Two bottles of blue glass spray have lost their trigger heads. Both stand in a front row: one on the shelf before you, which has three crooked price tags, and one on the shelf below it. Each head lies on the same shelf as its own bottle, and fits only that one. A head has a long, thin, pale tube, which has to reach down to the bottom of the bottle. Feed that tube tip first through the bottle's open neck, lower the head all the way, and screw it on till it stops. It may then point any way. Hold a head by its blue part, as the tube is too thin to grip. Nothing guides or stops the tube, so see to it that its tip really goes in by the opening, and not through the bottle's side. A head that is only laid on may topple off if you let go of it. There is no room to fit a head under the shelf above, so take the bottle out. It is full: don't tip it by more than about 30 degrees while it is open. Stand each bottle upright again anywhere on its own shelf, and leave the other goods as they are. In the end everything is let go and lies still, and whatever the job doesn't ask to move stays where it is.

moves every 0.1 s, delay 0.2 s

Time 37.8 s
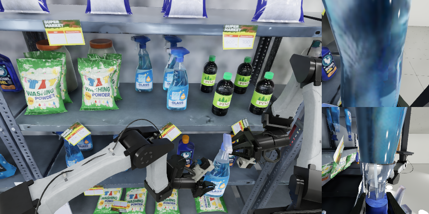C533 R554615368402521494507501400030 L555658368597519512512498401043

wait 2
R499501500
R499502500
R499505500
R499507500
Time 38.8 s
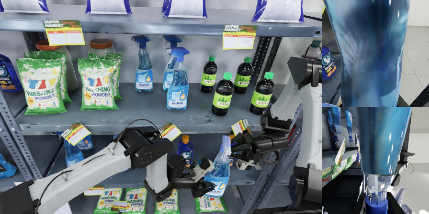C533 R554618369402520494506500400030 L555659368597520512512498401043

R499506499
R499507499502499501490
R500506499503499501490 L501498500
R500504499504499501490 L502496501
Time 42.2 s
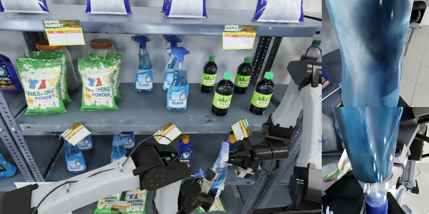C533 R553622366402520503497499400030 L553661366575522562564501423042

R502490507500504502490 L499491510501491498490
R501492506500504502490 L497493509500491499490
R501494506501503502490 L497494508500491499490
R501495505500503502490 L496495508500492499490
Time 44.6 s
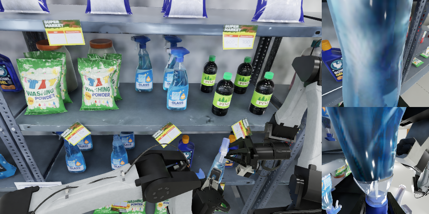C533 R553619368402518512487497401030 L553658369547520586587504451042

R500502498499502499490 L499501503501488498490
R500502498500502499490 L499502502501488497490
R499502498 L499502502501488497490
R499503498499501499490 L499502502502488497490
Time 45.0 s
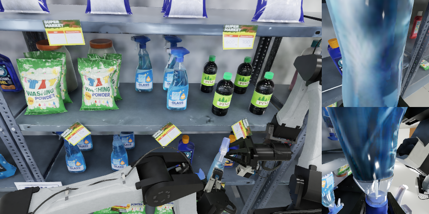C533 R553619369403517516484497401030 L552658369537521591592505461042

R500500500500500500490 L500500500500500500490
R500500500 L500500500500500500490
hold
R501501502
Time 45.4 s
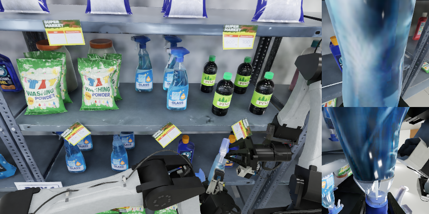C533 R553620368403519516483497401030 L553658369533521592594502465042

R501501502
R501502502501500499514
R501502503501500499508
R501502502501500499505
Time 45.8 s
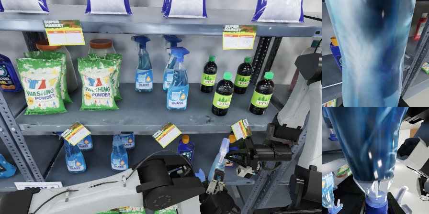C533 R553619368403518516483497401030 L553658369533520592594502466042

R500503501 L501502500
R500503499 L501502499500502503490
R500503498 L502502499500502503490
R500502498 L502501499500502503490
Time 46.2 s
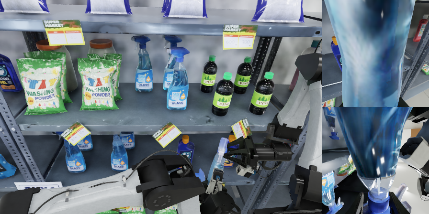C533 R553619369403518517483499402037 L553658369532520592594500467042

R500502498 L502501499
R500502498 L502500499
R500502499 L502500499
hold
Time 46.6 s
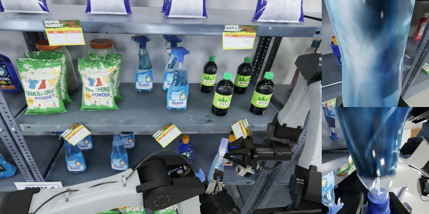C533 R553619369403518517483499401037 L553658369532521592594502466042

hold
hold
hold
hold
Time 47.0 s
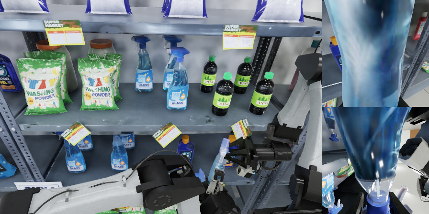C533 R554620369403519516483498401037 L553659368533521592594503465042

R504499499
R508498498
R519497498
R528498496504499500500
R534500494509497497500 L495496502
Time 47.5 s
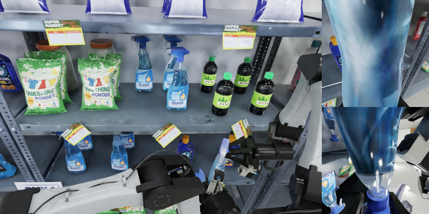C533 R555618368403519516482493402037 L553659368534521592594503465042

R536503492514494494500 L491492503500499500490
R528508489518488490500 L482481506500498500490
R520513487519483488500 L474471511500497499490
R507519486521477484500 L463460517500495499490
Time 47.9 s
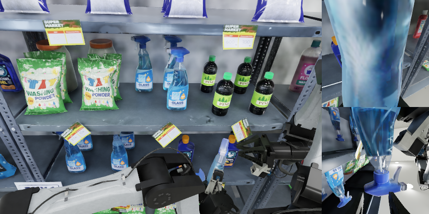C533 R567616368404519518481495402037 L551658368534523591593504465042

R500523486522473481500 L456454520500494499490
R497527487524471478500 L453453519499495499490
R495525489525469477500 L452455517499496500490
R495524490524469477500 L453458514498498500490
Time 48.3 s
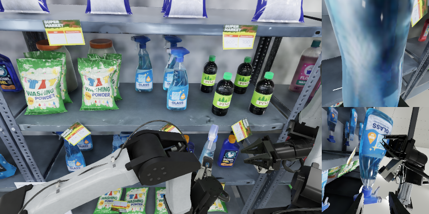C533 R570623366406534505501518402037 L539644372529524593595505469042

R494525488522470477500 L453460512498499499490
R495526488522469477500 L453460511
R497526488521469478500 L453461512
R498526489521469477500 L454462512499501499490
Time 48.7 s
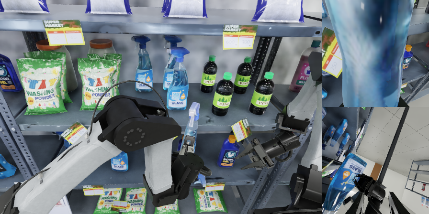C533 R569633366419558491538540416037 L522627377526525593596503473042

R499527490521469477500 L454463511
R500525490521469477500 L455464511500501499490
R502525491521469477500 L455466511501501500490
R503523491521469476500 L455468512502501501490
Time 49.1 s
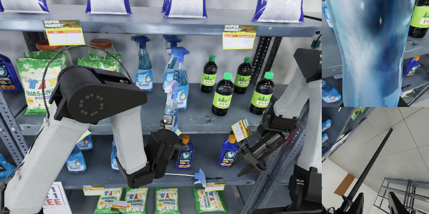C533 R567642365440579487570544444037 L505610382524524594597500475042

R503522492521469475500 L454470513502501502490
R504520492520469475500 L459474516502501502490
R505519492520470474500 L465476519502501502490
R505519496520469475500 L480485526501503503490
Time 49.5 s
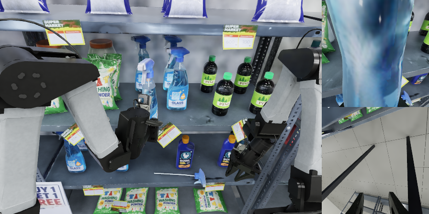C533 R566651365464593494592535480037 L487595387520520596598499480042

R505520498519469475500 L491492532501504503490
R505526506516466478500 L505499542500505502490
R505534506512464479500 L517498551501506500490
R502540516511461481500 L524503557500506500490
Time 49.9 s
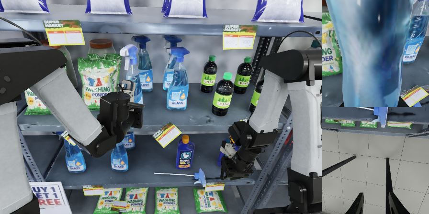C533 R564656369484598514598514517037 L476588395516519597599501484042

R496541529511457484500 L523513557498506501490
R492542536512455486500 L521518555498505502490
R490543536512454487500 L520518555498504501490
R489544534511453487500 L518519548499504501490
